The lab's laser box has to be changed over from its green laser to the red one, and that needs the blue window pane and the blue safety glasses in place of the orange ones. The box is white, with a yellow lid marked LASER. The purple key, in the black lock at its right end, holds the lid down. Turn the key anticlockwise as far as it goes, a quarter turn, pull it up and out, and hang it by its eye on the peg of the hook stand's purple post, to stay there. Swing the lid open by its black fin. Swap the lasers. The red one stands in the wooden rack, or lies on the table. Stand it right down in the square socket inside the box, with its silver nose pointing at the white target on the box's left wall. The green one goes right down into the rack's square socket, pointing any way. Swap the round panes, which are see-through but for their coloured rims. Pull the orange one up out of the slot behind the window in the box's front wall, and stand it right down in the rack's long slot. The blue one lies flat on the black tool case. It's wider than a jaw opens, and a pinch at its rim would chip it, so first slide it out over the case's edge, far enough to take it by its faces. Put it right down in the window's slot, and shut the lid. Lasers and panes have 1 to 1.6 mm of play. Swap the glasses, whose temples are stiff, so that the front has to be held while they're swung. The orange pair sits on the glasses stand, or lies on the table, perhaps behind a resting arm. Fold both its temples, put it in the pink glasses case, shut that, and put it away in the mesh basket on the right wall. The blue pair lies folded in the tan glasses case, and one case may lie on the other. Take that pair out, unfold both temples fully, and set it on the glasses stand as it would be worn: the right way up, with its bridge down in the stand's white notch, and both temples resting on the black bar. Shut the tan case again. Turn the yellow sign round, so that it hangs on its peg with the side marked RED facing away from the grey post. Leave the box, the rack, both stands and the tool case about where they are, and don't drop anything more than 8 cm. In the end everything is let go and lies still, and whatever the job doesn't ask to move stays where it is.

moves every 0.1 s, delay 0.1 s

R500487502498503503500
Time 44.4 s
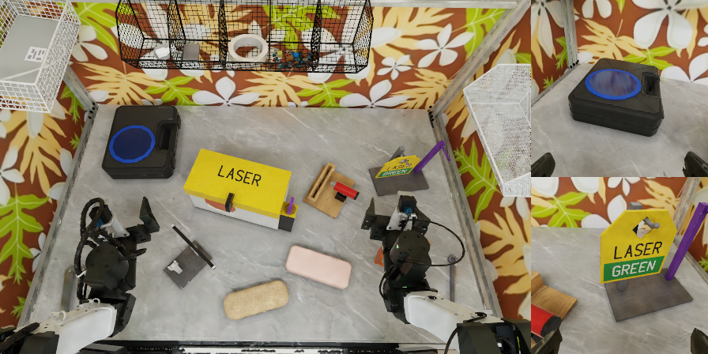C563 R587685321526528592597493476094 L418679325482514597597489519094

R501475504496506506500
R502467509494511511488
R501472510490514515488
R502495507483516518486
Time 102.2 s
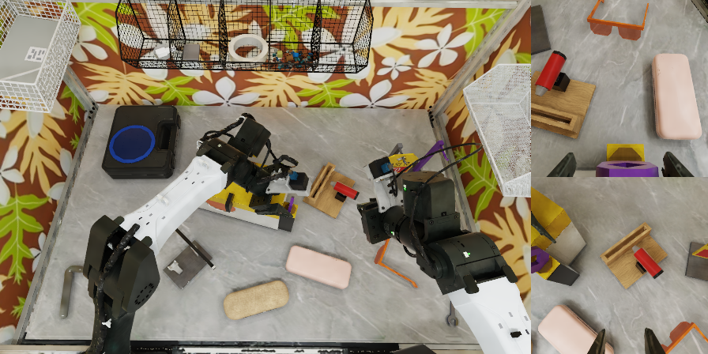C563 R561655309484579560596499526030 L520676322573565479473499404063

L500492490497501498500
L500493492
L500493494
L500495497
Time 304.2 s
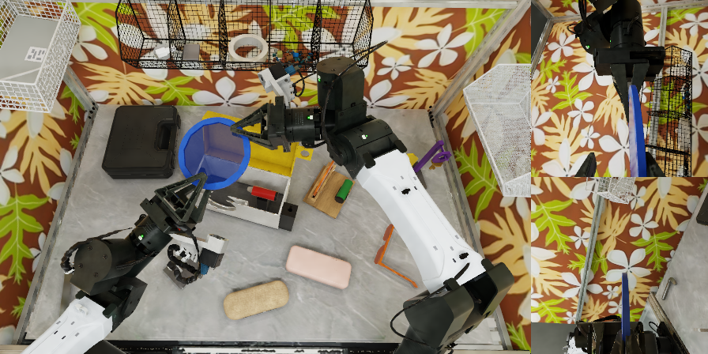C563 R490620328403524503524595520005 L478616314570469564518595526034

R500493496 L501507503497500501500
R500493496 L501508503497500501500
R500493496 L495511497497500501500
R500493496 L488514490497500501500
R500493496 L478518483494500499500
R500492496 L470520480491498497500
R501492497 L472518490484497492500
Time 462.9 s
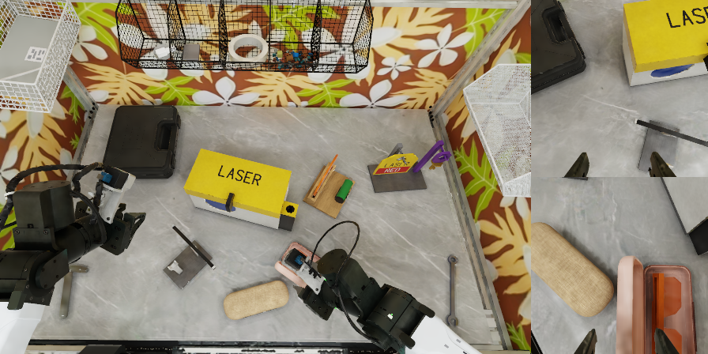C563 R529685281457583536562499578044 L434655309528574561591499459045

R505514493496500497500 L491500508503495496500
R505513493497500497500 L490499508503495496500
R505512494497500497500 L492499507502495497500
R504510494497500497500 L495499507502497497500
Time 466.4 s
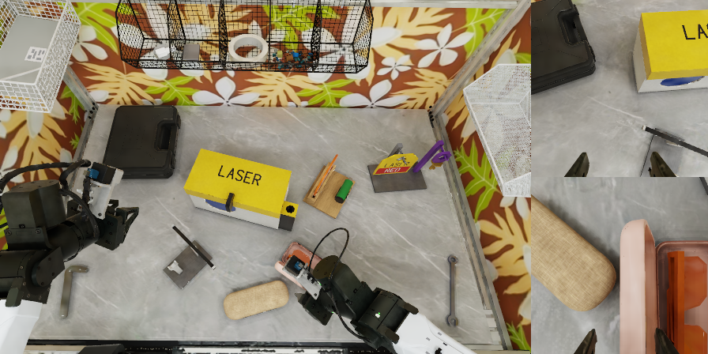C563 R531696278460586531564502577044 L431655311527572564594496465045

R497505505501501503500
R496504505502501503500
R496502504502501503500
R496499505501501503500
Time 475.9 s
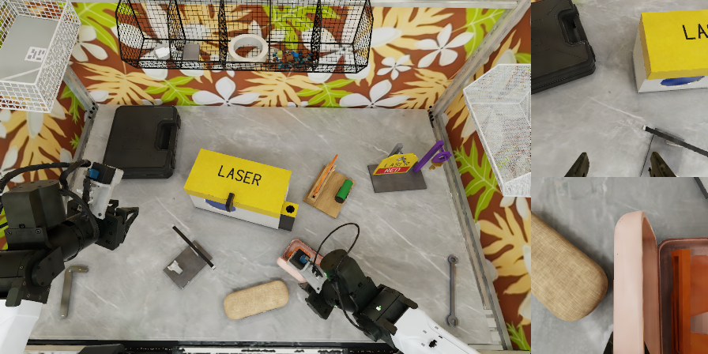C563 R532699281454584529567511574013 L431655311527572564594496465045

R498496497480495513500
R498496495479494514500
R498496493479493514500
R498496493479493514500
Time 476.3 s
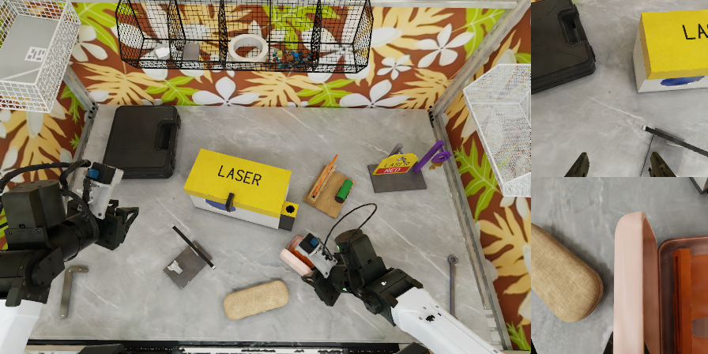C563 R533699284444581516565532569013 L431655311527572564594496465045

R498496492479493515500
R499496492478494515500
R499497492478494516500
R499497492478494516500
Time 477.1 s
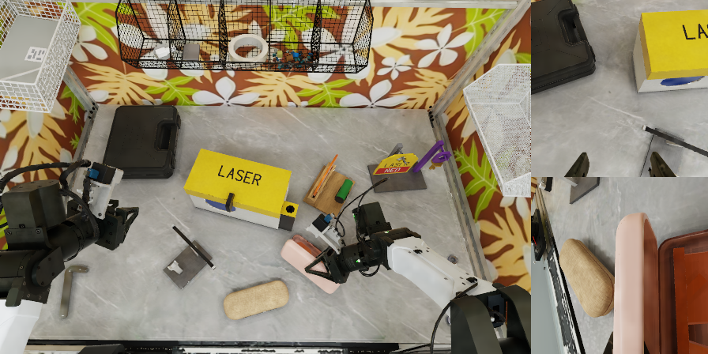C563 R534700286424563489550569552013 L431655311527572564594496465045

R499499488492496505500
R499499488494497504516
R499500489494497503516
R499500489493498502510
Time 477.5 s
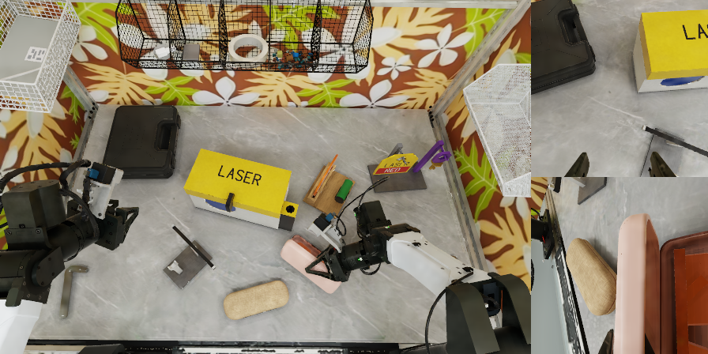C563 R534700286422561487546571553028 L431655311527572564594496465045

R499500489492499502500
R499500489491499502500
R499500489491499502500
R504493496491499502500
R508486503491499502500
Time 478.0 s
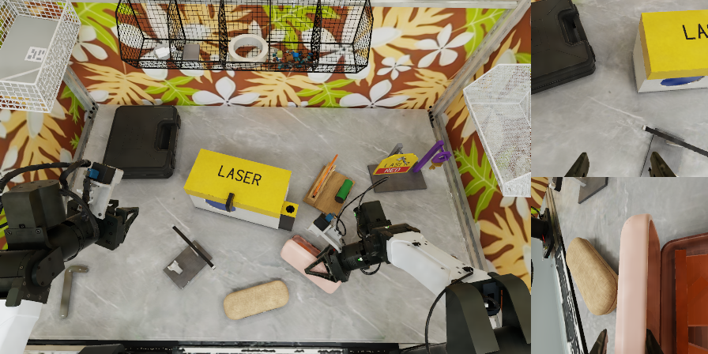C563 R534700286422561487546571553028 L431655311527572564594496465045

R512479508491499502500
R514477507491499502500
R511482497495498497495
R507486489499498493495
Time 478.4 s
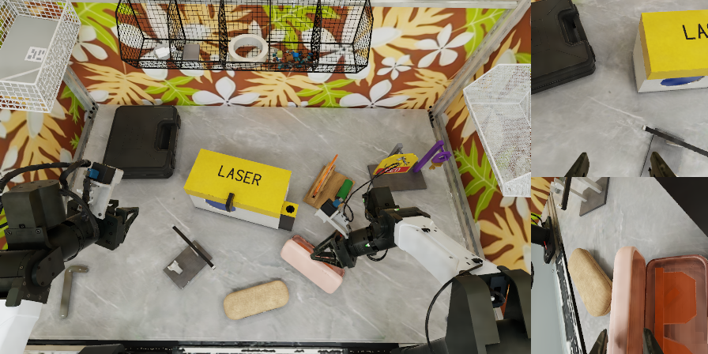C563 R537693295421561490546569556027 L431655311527572564594496465045

R504490484504499488494
R502489484509499486494
R501494485509500485494
R502499488509501484494
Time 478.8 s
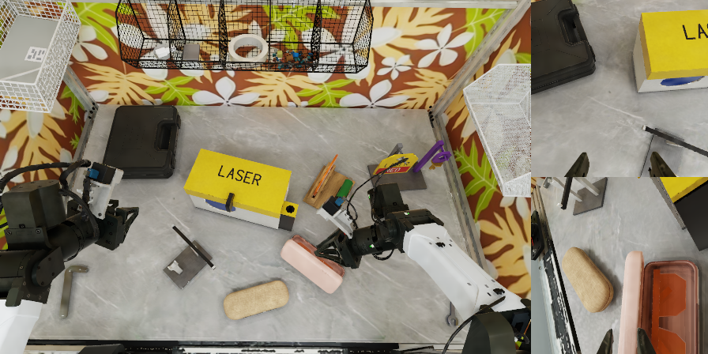C563 R539686295428570500552553567018 L431655311527572564594496465045

R503503490509502483494
R504503490510503483494
R504503490511503483495
R504505490512504483495
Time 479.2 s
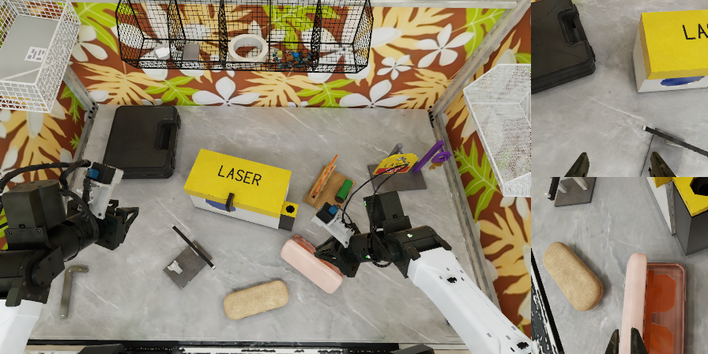C563 R538682294439578514558532575009 L431655311527572564594496465045

R502510489506504486495
R503514489501504490495
R503516491496504493500
R502516489495503495500
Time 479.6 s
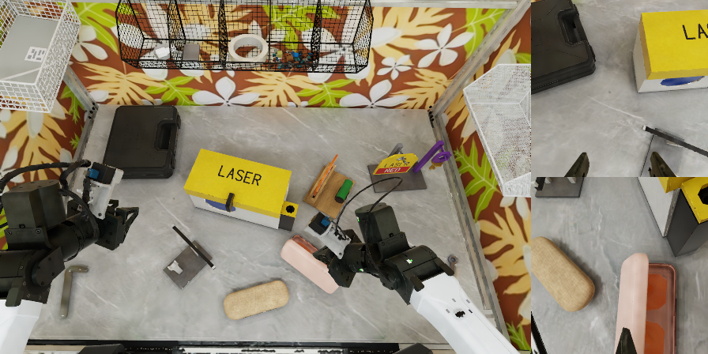C563 R538682292446581523561519577000 L431655311527572564594496465045

R500513487495502496500
R499512487495502497507
R500510489495502498500
R501509491495501498500
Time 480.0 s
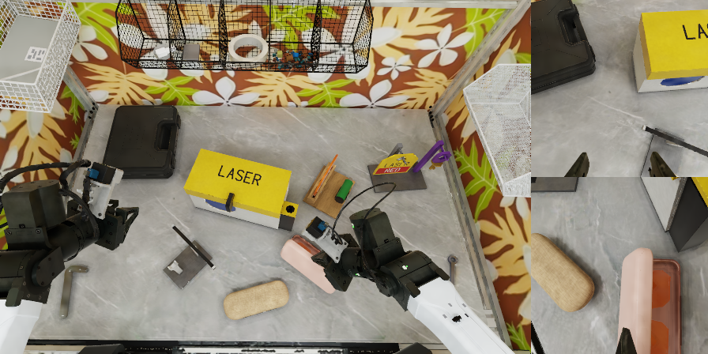C563 R537683291448582523562518576000 L431655311527572564594496465045

R502508492495501498500
R502508491495501498500
R503508491495500497500
R503508490495500497500
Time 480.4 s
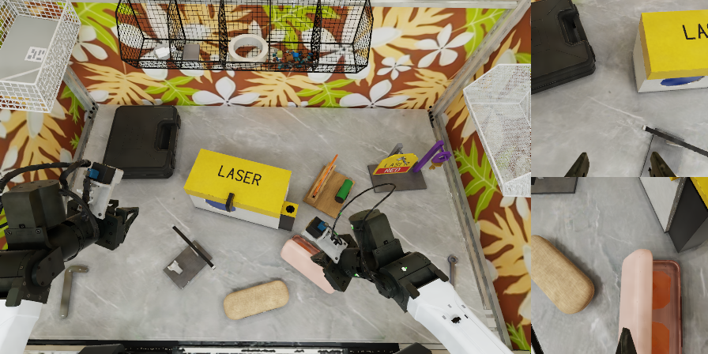C563 R537684291448582524563518575000 L431655311527572564594496465045

R503508491495500497500
R503508491495500498500
R503508490495500498500
R502508490495500498500
R502508490494500498500
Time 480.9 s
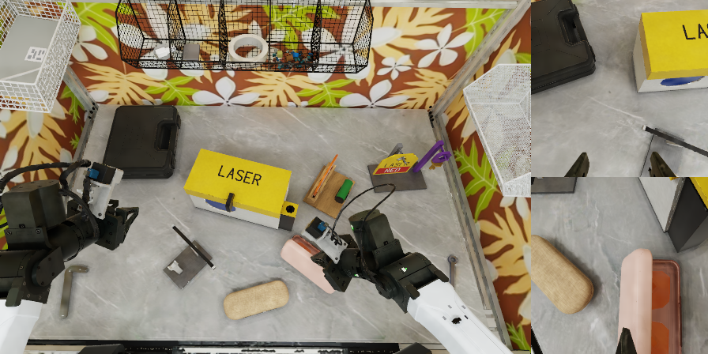C563 R537684291448582524563518575000 L431655311527572564594496465045

R502508491494500498500
R502508491494500498500
R502514497494503498500
R501521503494505498500
R505525507495505497500
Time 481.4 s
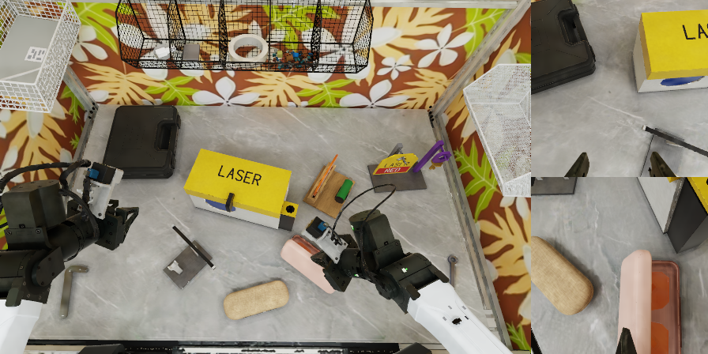C563 R536684292448581526564518575000 L431655311527572564594496465045

R508526508496504495500
R511522508499503494500
R513520508501502494500
R513523507502501493500
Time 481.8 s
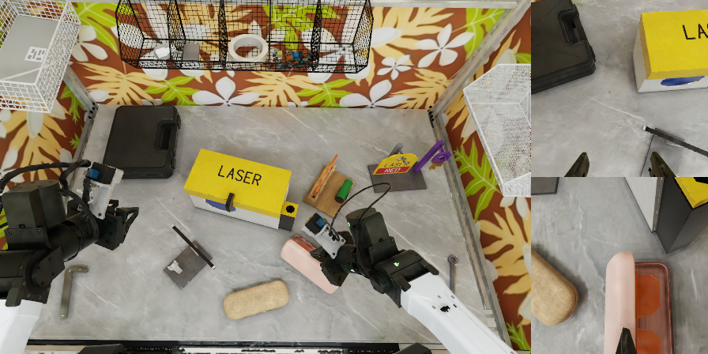C563 R537688295450582528567516573000 L431655311527572564594496465045

R513525506502500492500
R512526504502500491500
R511526504502500491500
R510526502502500492500
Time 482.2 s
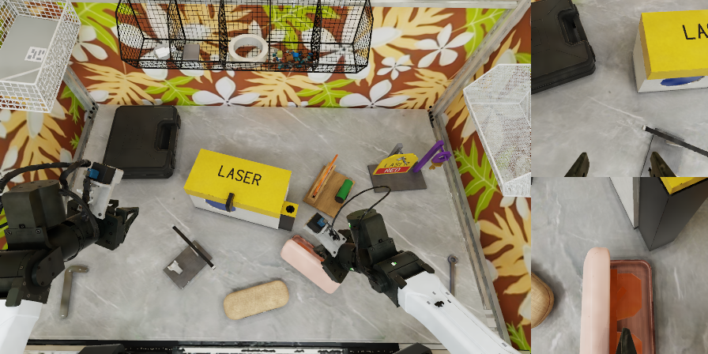C563 R540692298455583533568508572000 L431655311527572564594496465045

R508526500501499493500
R506521498500499495500
R505519497499499495500
R505518497499500496500
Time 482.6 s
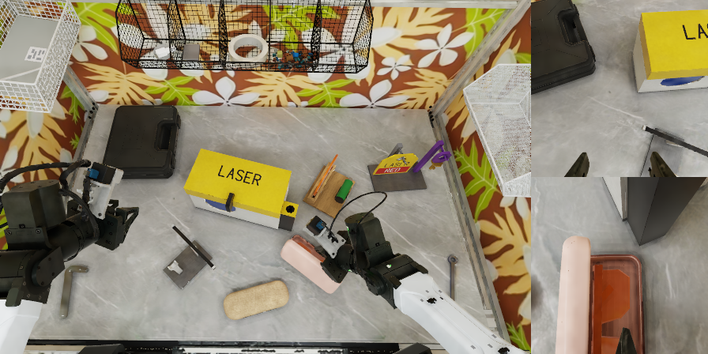C563 R542697300458583538569502573000 L431655311527572564594496465045

R505519495498500496500
R505521494497500495500
R504520494497499495500
R503520494497499495500
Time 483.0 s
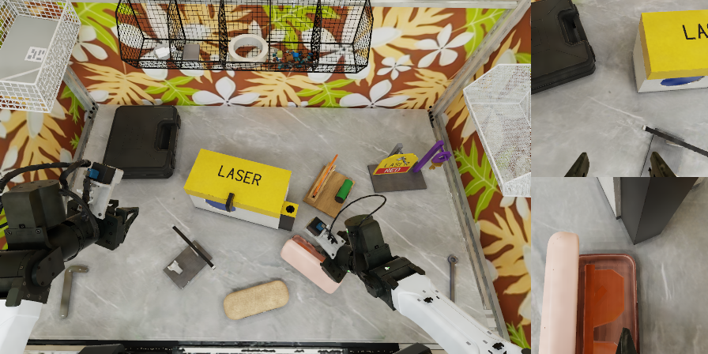C563 R543699301460582540570499572000 L431655311527572564594496465045

R503518492496499496500
R503516491496499496500
R503516489495499496500
R504516488494499496500
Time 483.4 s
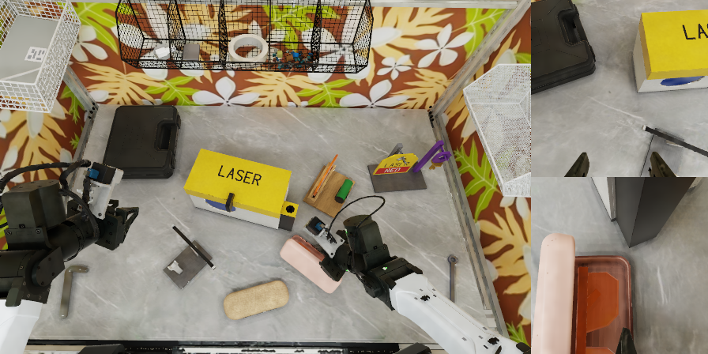C563 R542699302460581542570497572000 L431655311527572564594496465045

R504517487493499496500
R504517487493499496500
R504517487493499496500
R504517487493499496500
R504517487493499496500
R504517487493499496500
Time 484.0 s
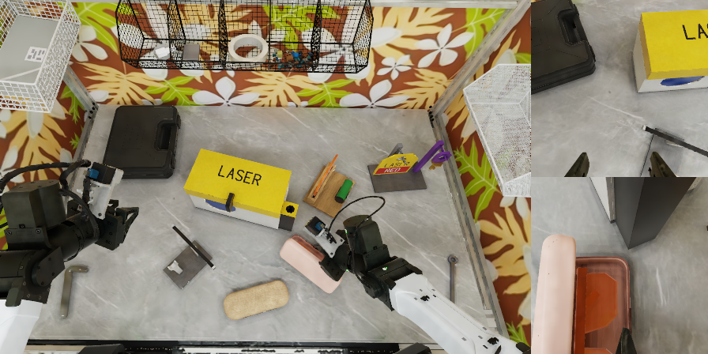C563 R542699302460581543570497572000 L431655311527572564594496465045

R504516487493499496500
R504512488494499496500
R503507491496499498500
R502501496
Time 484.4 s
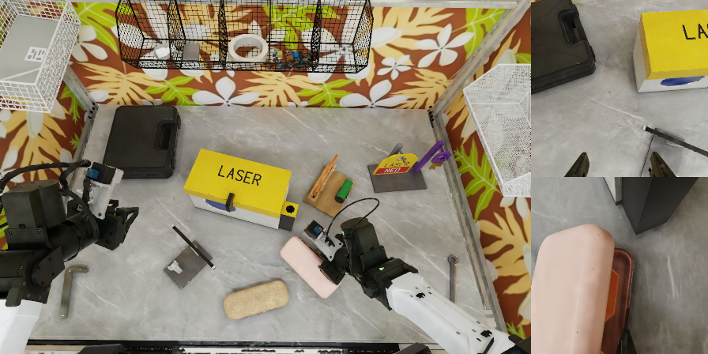C563 R543703300462584538569498572000 L431655311527572564594496465045

R501500498
hold
hold
hold
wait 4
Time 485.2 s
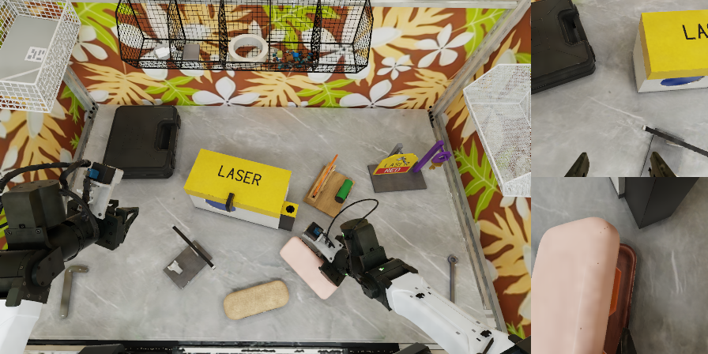C563 R543704299463585537569498573000 L431655311527572564594496465045

R499498501
R499497501
R498497501
R499486502
R500475503
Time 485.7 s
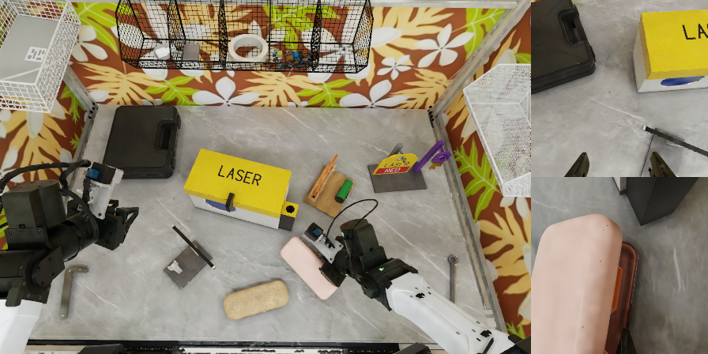C563 R544704298463585536569499573000 L431655311527572564594496465045

R500464505
R498458507
R496461501
R495467494
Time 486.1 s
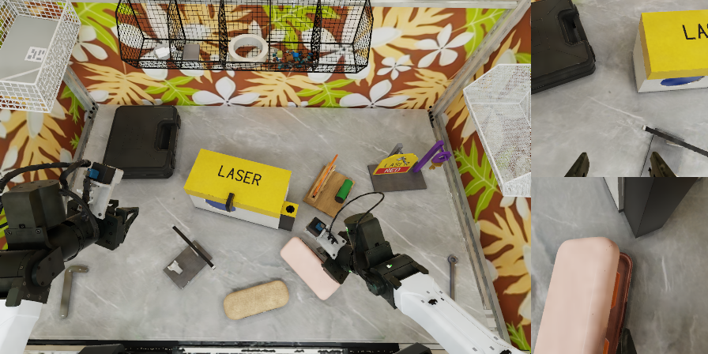C563 R543695299462585537568498573000 L431655311527572564594496465045

R493478489
R491486488
R491492490
R495494497500503500500
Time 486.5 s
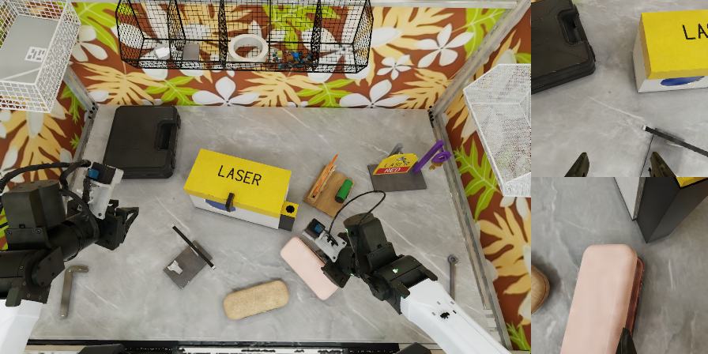C563 R541690296461585535566499575000 L431655311527572564594496465045

R496495499501504500500
R497496499501504500500
R495495497502503501500
R495495497502503501500
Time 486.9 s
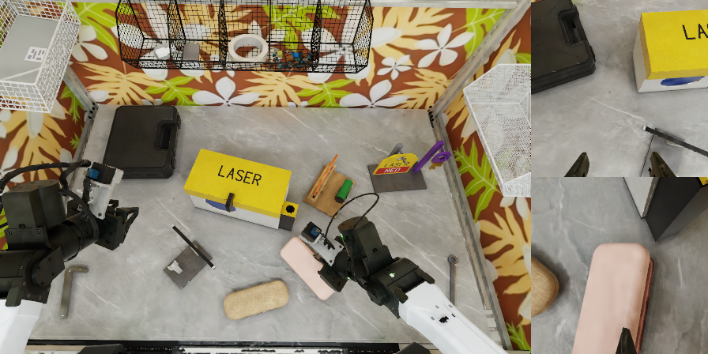C563 R540689294462586534567500574000 L431655311527572564594496465045

R495496496502503501500
R497497498501503500500
R499498500501503500500
R500498502501503500500
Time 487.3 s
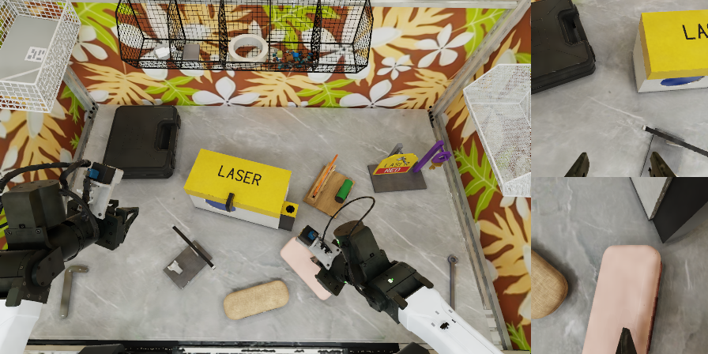C563 R538689292462586534567500574000 L431655311527572564594496465045

R500497503502503501500
R500497503502502501500
R499497503502502501500
R499497503
R499497503
R499497503502502501500
R499497503502502501500
R499497503
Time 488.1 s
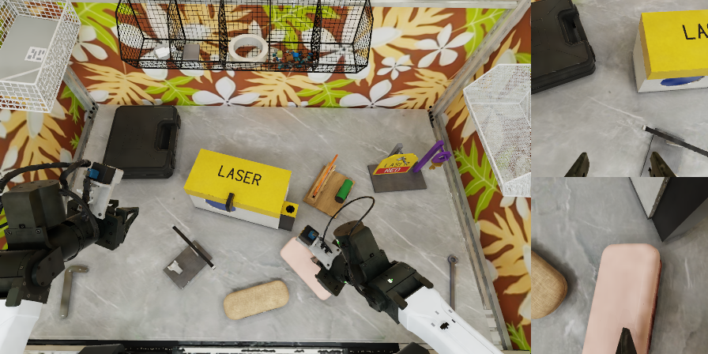C563 R538689292462586534568500574000 L431655311527572564594496465045

R499497503
R499497502
R499498502
hold
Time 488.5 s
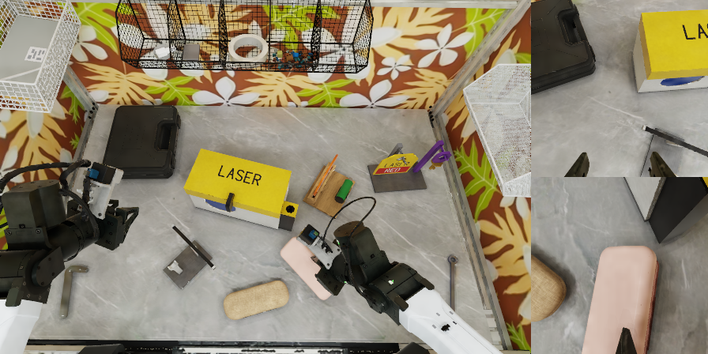C563 R538689292462585536569500573000 L431655311527572564594496465045

R500505500
R500511500
R501515501
R501515503
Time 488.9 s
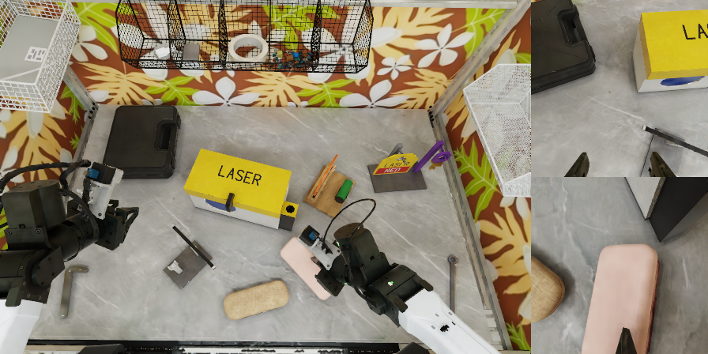C563 R538690292462585536569499573000 L431655311527572564594496465045

R502514506
R504514508
R504514508
R504514507
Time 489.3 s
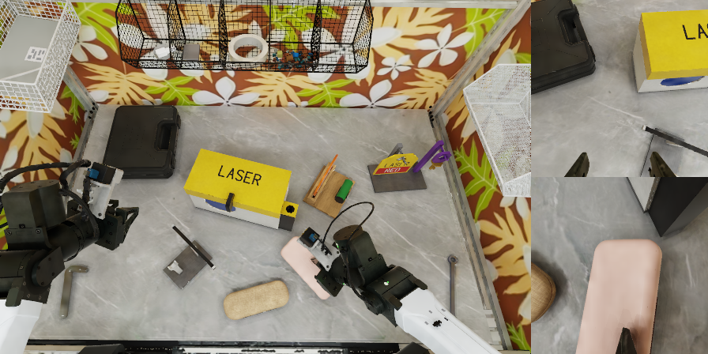C563 R539695293463585537570499572000 L431655311527572564594496465045

R502513505
R502513505
R500509503
R500509502
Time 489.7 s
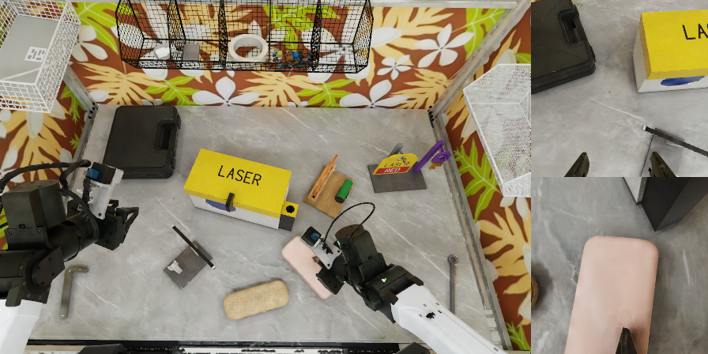C563 R541698294463585537570499571000 L431655311527572564594496465045

R499509502
R499509501
R500510501
R500512500
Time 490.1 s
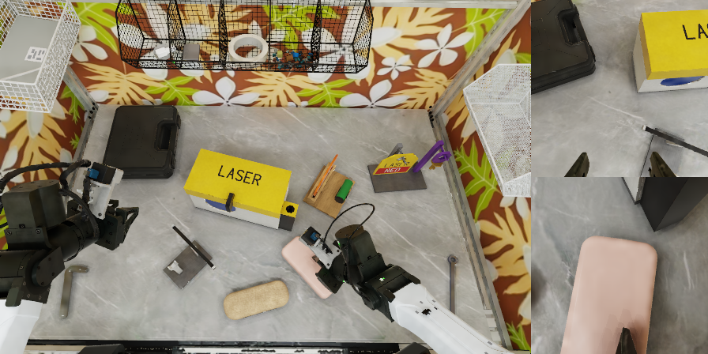C563 R541700295463585538570499572000 L431655311527572564594496465045

R501513498
R503513496497498499500
R504513494496498498500
R505513493495499497500
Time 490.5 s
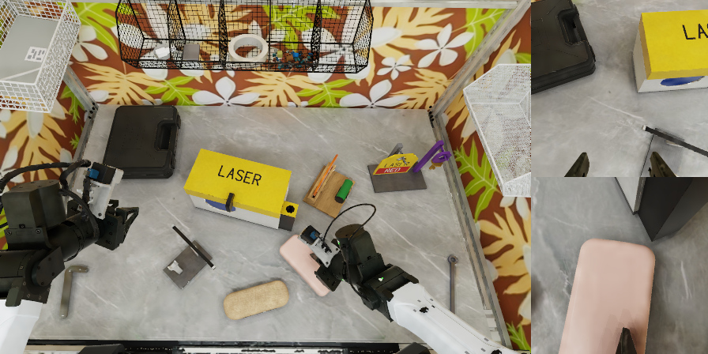C563 R540700297460583540569498572000 L431655311527572564594496465045

R505513493495499497500
R506513492495499497500
R506513493495499497500
R506513492495499497500
R506513492495499497500
R506513492495499497500
R506513492495499497500
R506513492495499496500
R506513492495499496500
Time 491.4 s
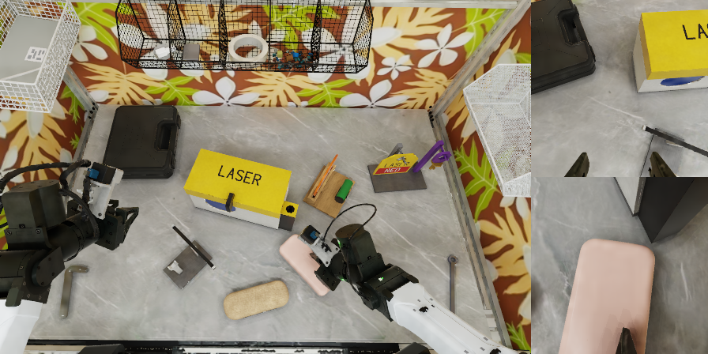C563 R539700297460582540569498572000 L431655311527572564594496465045

R506513491495499496500
R507513491495499496500
R507513491495499496500
R505510493496500497500
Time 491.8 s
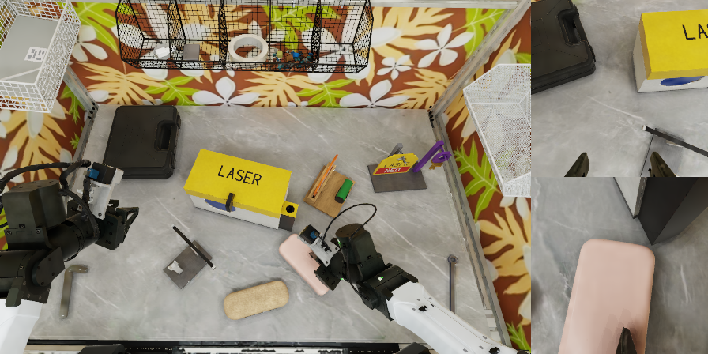C563 R539700297459582541569498573000 L431655311527572564594496465045

R502503498499500499500
R500500500500500500500
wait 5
R500488498498502498531
R500475496496504497531
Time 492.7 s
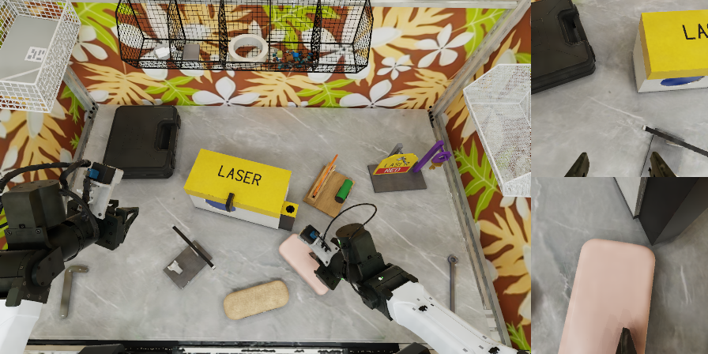C563 R539700297459582541569498573007 L431655311527572564594496465045

R498469490492509493540
R495464488490514491540
R497478490492513492540
R504494493494512494532
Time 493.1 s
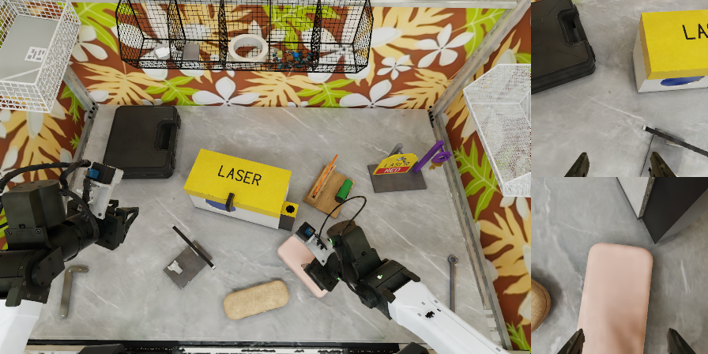C563 R537693294467587537572499569068 L431655311527572564594496465045

R508504496496509496518
R503504500498506498507
R500505500499504499500
R498506500
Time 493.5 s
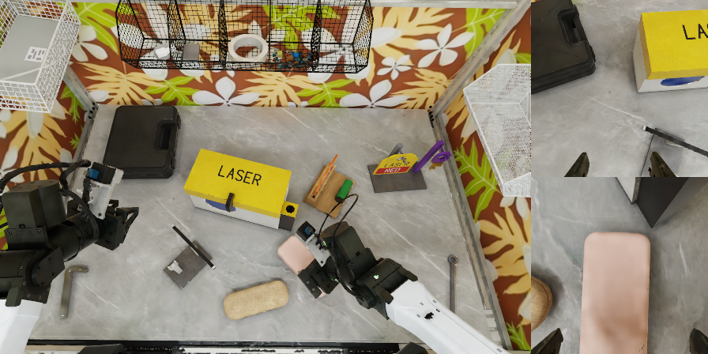C563 R539693292474590534577499563093 L431655311527572564594496465045

R497505501
R496500504
R495496506503501502500
R494493507503501502500
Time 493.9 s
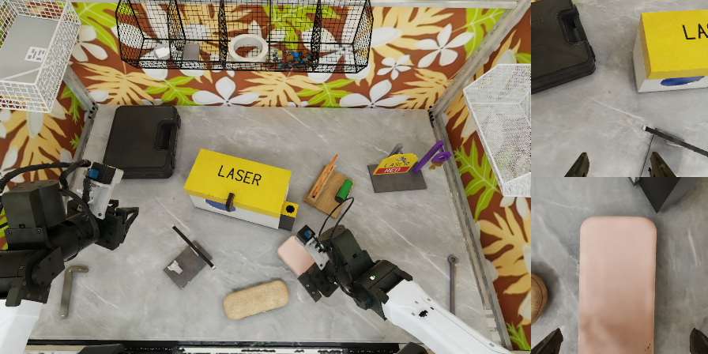C563 R540697290476592532578499562093 L431655311527572564594496465045

R494493506503501502500
R494493506503501502500
R494493506503501502500
R494493506503501502500
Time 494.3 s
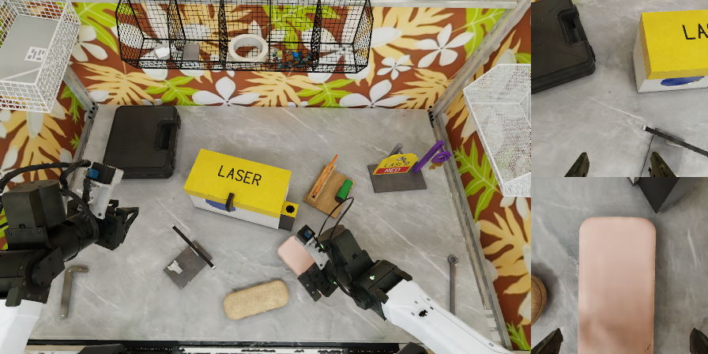C563 R540697290476592532578499562093 L431655311527572564594496465045

R494493506503500502500
R494493506503500502500
R494493506503500502500
R494493506503500502500
R494493506503500502500
R494493506503500502500
R494493506503500502500
R495494506502501502500
R496494505
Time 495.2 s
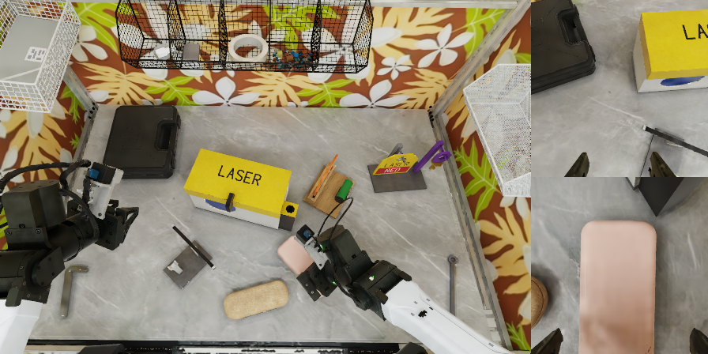C563 R539696290475591533578499562093 L431655311527572564594496465045

R497495504
R497494504
R497494504
R497494504
R497494504
R497494504
R497494504
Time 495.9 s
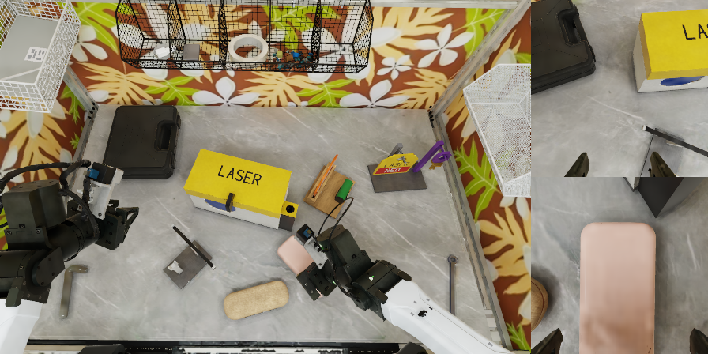C563 R539696291475591533579499562093 L431655311527572564594496465045

R498496503
R499498502
hold
hold
